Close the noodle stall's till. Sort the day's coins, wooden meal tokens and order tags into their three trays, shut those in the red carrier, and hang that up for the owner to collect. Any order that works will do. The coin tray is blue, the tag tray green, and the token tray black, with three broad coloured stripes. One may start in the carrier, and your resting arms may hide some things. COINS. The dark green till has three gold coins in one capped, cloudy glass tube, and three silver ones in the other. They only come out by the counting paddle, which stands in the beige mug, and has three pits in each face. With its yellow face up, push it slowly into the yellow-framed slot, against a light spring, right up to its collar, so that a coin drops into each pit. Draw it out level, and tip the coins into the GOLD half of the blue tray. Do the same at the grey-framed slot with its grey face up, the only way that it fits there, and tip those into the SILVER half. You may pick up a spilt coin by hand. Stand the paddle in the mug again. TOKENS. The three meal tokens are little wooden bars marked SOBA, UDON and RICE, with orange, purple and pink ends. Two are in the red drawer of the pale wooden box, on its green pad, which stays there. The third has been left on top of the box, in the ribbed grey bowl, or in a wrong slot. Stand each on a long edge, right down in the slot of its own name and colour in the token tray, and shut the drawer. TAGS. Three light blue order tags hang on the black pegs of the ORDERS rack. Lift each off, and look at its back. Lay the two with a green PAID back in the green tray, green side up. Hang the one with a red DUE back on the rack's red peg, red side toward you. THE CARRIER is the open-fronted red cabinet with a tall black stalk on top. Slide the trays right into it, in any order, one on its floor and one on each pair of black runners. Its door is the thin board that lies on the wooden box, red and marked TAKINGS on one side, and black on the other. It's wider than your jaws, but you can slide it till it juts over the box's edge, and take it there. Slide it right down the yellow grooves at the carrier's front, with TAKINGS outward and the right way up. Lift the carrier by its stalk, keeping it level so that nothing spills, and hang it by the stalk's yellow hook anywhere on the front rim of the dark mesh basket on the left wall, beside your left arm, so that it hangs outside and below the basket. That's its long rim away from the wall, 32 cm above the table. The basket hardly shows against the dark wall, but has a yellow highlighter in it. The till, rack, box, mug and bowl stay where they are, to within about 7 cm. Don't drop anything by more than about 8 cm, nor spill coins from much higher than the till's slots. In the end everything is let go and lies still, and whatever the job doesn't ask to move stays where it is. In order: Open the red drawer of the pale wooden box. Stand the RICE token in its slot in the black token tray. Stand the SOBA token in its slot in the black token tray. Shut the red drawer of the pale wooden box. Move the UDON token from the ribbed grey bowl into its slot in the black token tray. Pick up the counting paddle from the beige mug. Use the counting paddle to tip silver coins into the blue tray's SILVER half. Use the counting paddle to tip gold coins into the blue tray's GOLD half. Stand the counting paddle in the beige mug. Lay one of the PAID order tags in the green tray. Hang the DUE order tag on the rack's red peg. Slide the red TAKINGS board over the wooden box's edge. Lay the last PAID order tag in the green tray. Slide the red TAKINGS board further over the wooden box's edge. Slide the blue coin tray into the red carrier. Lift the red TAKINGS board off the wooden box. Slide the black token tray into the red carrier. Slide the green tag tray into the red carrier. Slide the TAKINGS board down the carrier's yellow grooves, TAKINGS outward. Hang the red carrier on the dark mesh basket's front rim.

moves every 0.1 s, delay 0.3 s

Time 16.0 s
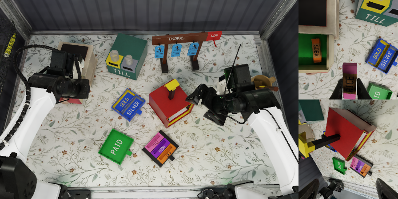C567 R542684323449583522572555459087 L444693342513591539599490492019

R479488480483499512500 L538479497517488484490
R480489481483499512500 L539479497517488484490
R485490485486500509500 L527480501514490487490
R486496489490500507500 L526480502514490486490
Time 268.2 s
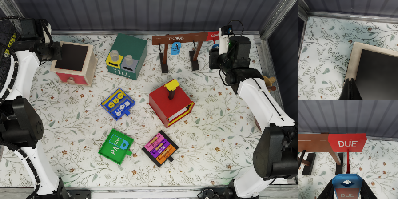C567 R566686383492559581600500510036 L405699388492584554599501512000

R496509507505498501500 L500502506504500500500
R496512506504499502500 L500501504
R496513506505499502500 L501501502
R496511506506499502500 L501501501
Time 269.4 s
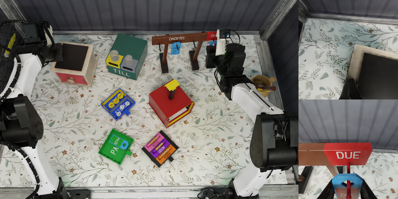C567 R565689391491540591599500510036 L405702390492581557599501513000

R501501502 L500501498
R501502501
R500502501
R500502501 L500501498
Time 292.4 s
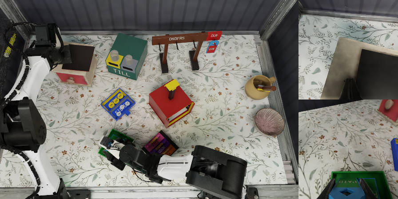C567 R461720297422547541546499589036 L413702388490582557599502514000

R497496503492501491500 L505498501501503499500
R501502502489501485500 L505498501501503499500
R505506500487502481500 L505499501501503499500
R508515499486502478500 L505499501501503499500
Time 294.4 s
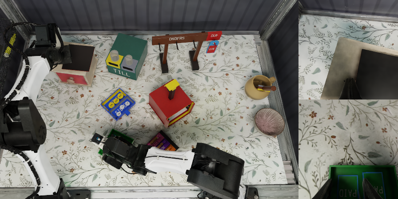C567 R462727296442575530545499589045 L413702388490582557599502514000

R500462509498503503500 L505498501501503499500
R501450510499503504500 L505498501501503499500
R508451522502505506500 L505498501501503499500
R515458533503507508500 L505499501501503499500
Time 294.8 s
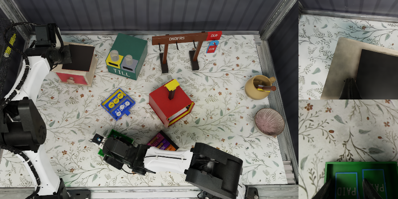C567 R463728295445578529546499589045 L413702388490582557599502514000

R519472535503508507500 L505499501501503499500
R524481536503508506495 L505499501501503499500
R522482535504508506495 L505499501501503499500
R520476538505508508495 L505498501501503499500
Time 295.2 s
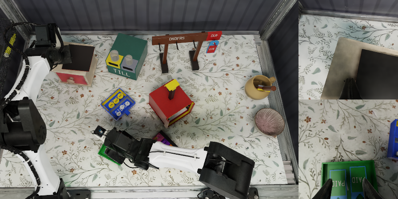C567 R467720301445577533551499586045 L413702388490582557599502514000

R518471542506508510500 L505498501501503499500
R518469543507508511500 L505498501501503499500
R517470542507507511500 L505498501501503499500
R509473529507504509500 L505499501501503499500
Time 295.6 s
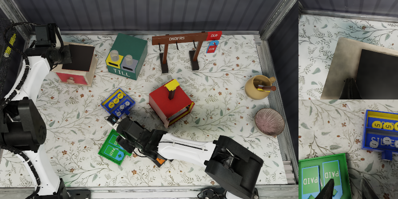C567 R476721310450578537559499581040 L413702388490582557599502514000

R507479525506503508500 L505498501501503499500
R506483524505503507500 L505498501501503499500
R507486524505503506500 L505499501501503499500
R507487523505503506500 L505498501501503499500
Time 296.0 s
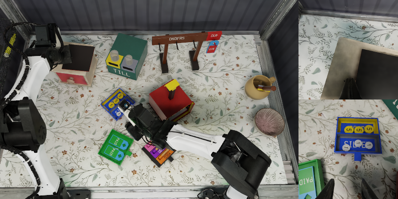C567 R484719323451575545567499574038 L413702388490582557599502514000

R499491518505501505500 L505498501501503499500
R492495513505500505500 L505499501501503499500
R488497511504499504500 L505498501501503499500
R489497510504499504500 L505498501501503499500
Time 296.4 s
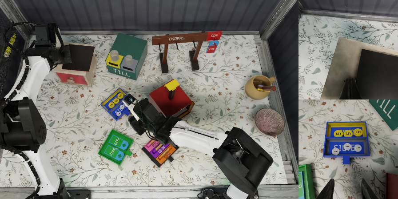C567 R487718329452573549571499571038 L413702388490582557599502514000

R490494510504499504500 L505498501501503499500
R489490510505499505500 L505499501501503499500
R489491509505499504500 L505498501501503499500
R489494508504499504500 L505498501501503499500
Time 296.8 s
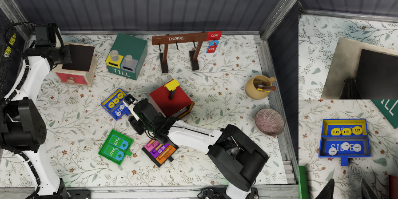C567 R487721329452573549571499571038 L413702388490582557599502514000

R491493508504499504500 L505498501501503499500
R491490508504499504500 L505499501501503499500
R491487508505499504500 L505499501501503499500
R491487508505499504500 L505498501501503499500
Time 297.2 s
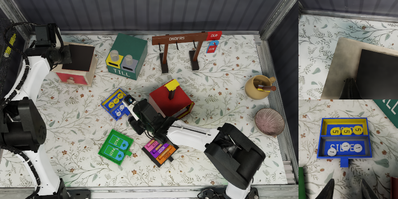C567 R486723330452573549571499571038 L413702388490582557599502514000

R492487508504499504500 L505499501501503499500
R492487507504499504500 L505499501501503499500
R493488506503500503500 L505498501501503499500
R494490505503500503500 L505498501501503499500
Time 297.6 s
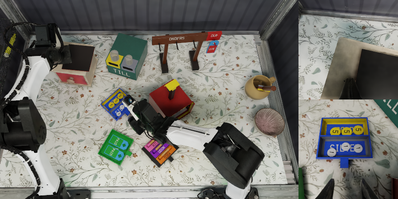C567 R486724330452573549570499571038 L413702388490582557599502514000

R496493504 L505498501501503499500
R499497501 L505499501501503499500
L505499501501503499500
L505499501501503499500
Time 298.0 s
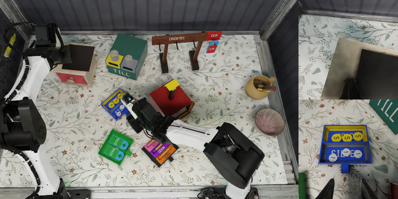C567 R484721332450570551570499571038 L413702388490582557599502514000

L505499501501503499500
L505498501501503499500
R495503498 L512498502501504499500
R489506497 L519498502501506499500
R486511499 L520497502501506499500
R486516501 L520497502501506499500
R493514503 L520497502501506499500
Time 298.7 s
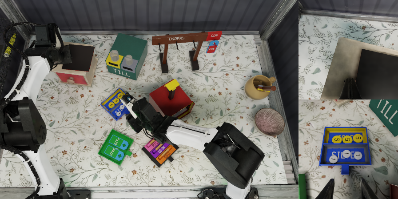C567 R483721332449569551570499572038 L413702388490582557599502514000

R497512505 L522496502501506499500
R498509507 L523496502502506498500
R498509508 L524496502502506498500
R499511508 L525496502502507498500
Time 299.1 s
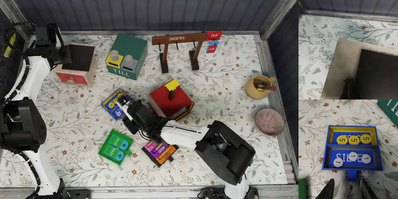C567 R479725331449570550568498573038 L413702388490582557599503514000

R500511507 L526496502502507498500
R500510507 L527496502502507497500
R501507506 L527497502502507497500
R501505506 L525497503502507497500
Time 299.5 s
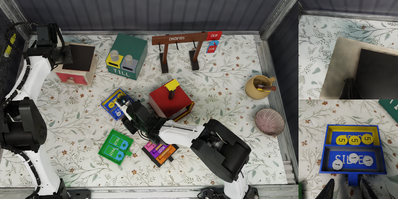C567 R478727332448569550568498573038 L414702388489582557599504514000

R501503505 L523497503502507497500
R501503504 L520498503502506497500
R502504503 L520498503502506497500
R502505503 L520498503502506497500
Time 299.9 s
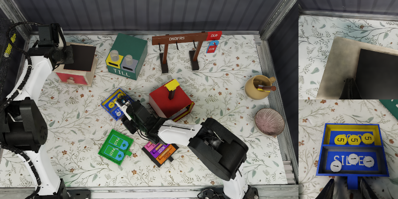C567 R478728333448569550569498573038 L415702388489582557599504513000

R502504503 L519498503502506497500
R501502502 L519498503502506497500
L518498503502506497500
L514496503502504497500
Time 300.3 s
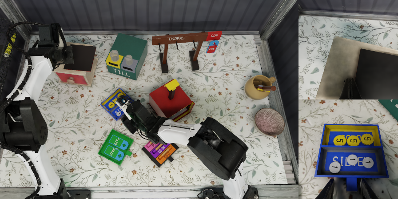C567 R478729333449569551569498572038 L415703388490582556599504513000

L514496503502504497500
L514496503502504497500
L514496503502504497500
L514496503502504497500
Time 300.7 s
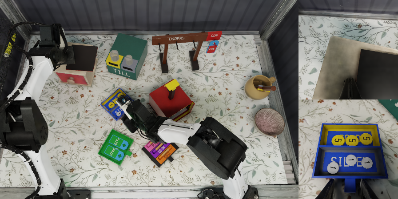C567 R478729334449569551569498572038 L416703388491582556599503511000

L514496503502504498500
L514496503502504497500
L514496503502504497500
L514496503502504498500
L514496503502504498500
R501500499500500500462 L514496503502504497500
R500500499500500500462 L514496503502504497500
R500500499500500500484 L514496503502504497500
R500500499500500499486 L514496503502504497500
R500500499500500499486 L514496503502504497500
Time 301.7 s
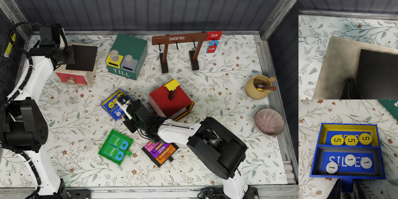C567 R478729334449569551570499572016 L416703388491582556599503511000

R500500499500500500486 L514496503502504498500
L508490503503503498500
L502484502503502498500
R501491499 L502478500503502498500
R501481499 L501472498503502498500
R501472495 L499461493504501499500
R501464492 L498449488505501499500
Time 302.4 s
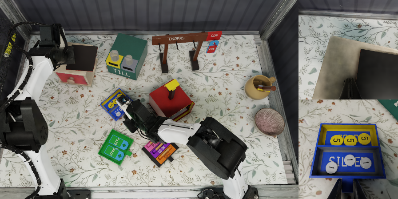C567 R478729334449569551570499572015 L416703388491582556599503511000

R511462485501500501490 L502444481506501502500
R518462478501500501490 L506439477507502505500
R519472479 L504439487511502506500
R523477476 L506437497519503512500
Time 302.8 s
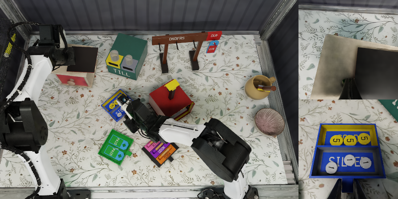C567 R480726332451572549570499572015 L418702383494586551600501509000

R524478474 L506438504526504517500
R523480475 L503439508528504517500
R522473475 L503437512530504519500
R522471475502500501490 L502437514532504520500
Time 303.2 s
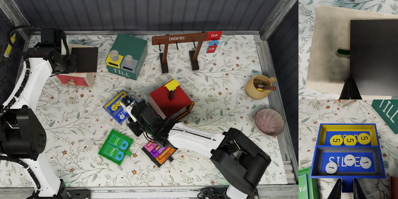C567 R484718327450571550570499572015 L421701373495591541600504505000

R522477477 L500437516532503518500
R524478476 L502432516534504519500
R518487484 L497429525533501513500
R513494489 L495431527531499509500
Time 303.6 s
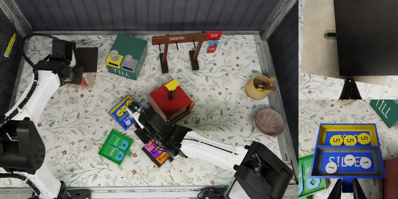C567 R491711319450571549569499572015 L425703364485589544598519496000

R507498495 L493432532530497504500
R514493488 L498435522530499508500
R516489485 L501436517530501510500
R526483479 L506436510531503514500
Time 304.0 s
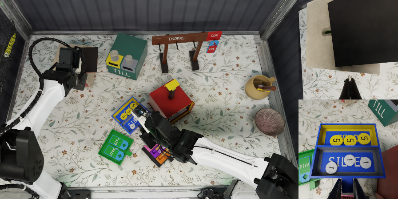C567 R495705314449571549569499572015 L427702361477584550594532490000

R531481478 L508432511533504516500
R530486481501502500490 L505431514533502514500
R534492483500504499490 L505431514534502514500
R539497486500506499490 L505431512534502515500
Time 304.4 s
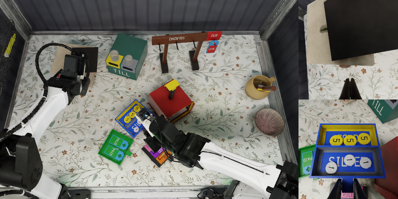C567 R500702309449571549569499573015 L429703357471579554590542486000

R539501487499506498490 L505432511533501513500
R542500487500506499490 L507431509534502513500
R543501489500507499490 L508430508535502513500
R539504489500506498490 L506432508534501511500
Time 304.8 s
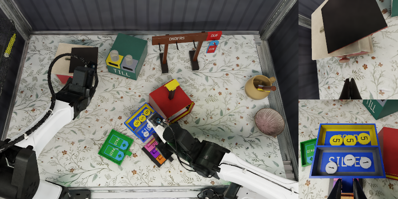C567 R510698304450570551570499571015 L432703351465570562579558480000

R539505487500505498490 L508431507534501511500
R540506485499504498490 L509431505535501511500
R536507487499503498490 L508432505533500508500
R537509487499503498490 L509433503533500508500
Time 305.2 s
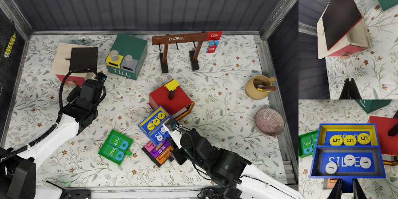C567 R521697300452569554574499567015 L436702347460559571565572477000

R538514487499503497490 L510432501534500508500
R534515487499502497490 L509434501532500505500
R532519489499501497490 L510442501531501507500
R531522492499500498490 L511448502530502509500
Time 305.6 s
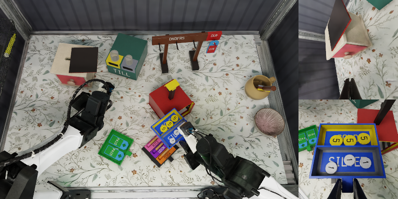C567 R532696297455569557578499562015 L439702342458546578549584477000

R529529497499500498490 L513463506529504511500
R524530499500498499490 L515474512526505512500
R510521498501495500490 L511465516526502504500
R504518498501493500490 L509456529528501499540
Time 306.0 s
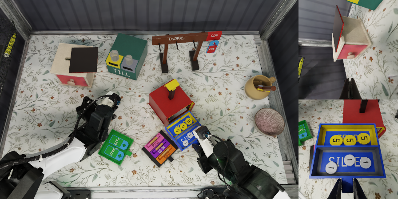C567 R544700295460568561583499556015 L442704338459532585528593478000

R501516500502493501490 L507452541529501496540
R505520503503495501490 L506456549528500496540
R502513503504495501490 L506449542528500493521
R498510504504494501490 L508438542528501491513
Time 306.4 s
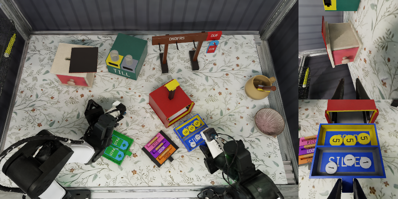C567 R551708295462570560584499553015 L445714339462525589506597475027

R494502505505493502490 L508433531527500488500
R496507505503495502490 L506434535526500488500
R498510505502496501490 L504441534523500490500
R498510505502496501490 L503445532521500491500
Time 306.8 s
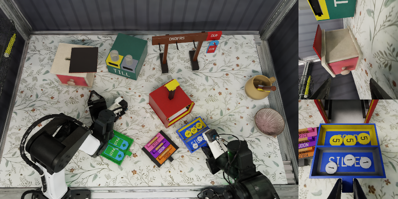C567 R554713296463572559585500553015 L445717348463521591499597477059

R495507507503496501490 L502444530521499490500
R492502509505496502490 L502444526521499489500
R491500509505496502490 L501446525521499489500
R491499509505497502490 L500448523520499490500
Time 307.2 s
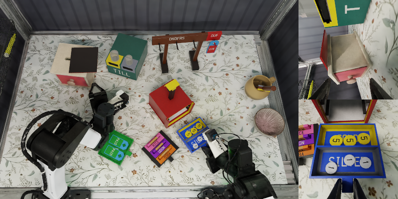C567 R555716296463572558585500553015 L446715354464518592498598480059

R492499508505497502490 L500449520520499490500
R493499509505498502490 L500447519520499490500
R494500510505499502490 L501445520521498489500
R493499511505499502490 L500444521521498489500
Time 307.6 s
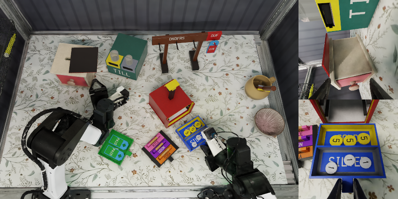C567 R554718298462572558584500554015 L447714359466518592498598480059

R494499509504499501490 L500444519521498489500
R496498507504499501490 L499446516521498489500
R497497506504500501490 L499446514521498490500
R497497505504500502490 L499446513521497490500
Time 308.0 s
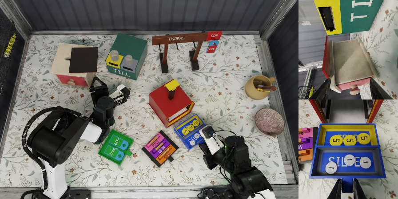C567 R553718300461571559583500555015 L448714361467518593498598480059

R498498504504500502490 L499445513521497489500
R498498503503499501490 L499444513522497489500
R498499502 L498447511521497490500
R498498502 L498453507519498491500
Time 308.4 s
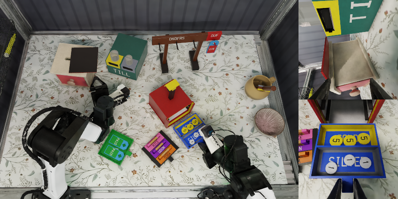C567 R552718301461570559583499555016 L448714362468518593498598480059

L498460504516498492500
L499469503512498494500
L499479502509499496500
R499501498 L500489500505500497500
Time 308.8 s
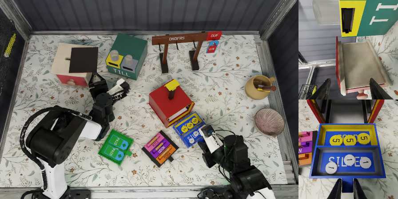C567 R552717302461569561583499555016 L448707364467511594503599489059

R499501499 L500496499503500498500
hold
hold
L500503499
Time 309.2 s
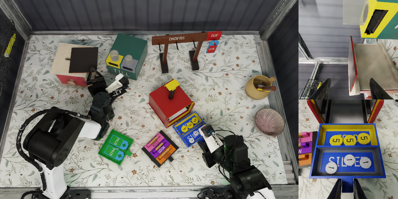C567 R552717302461569561583499555016 L448701365466504594507600498059

L500504499
L500504499
L500504499
L500504499
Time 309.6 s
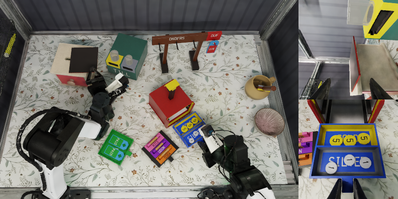C567 R552717302460569561583499556016 L448700365466503594508600500059

L500504499
L500504499
R498502502 L502504504499503501480
R496504505 L504504510499505501480
R495505507 L504507514499505501489
R496503509 L504509517498505502500
R497499510503503501490 L506510517497505502500
R500497509503504501490 L505509515498504502500
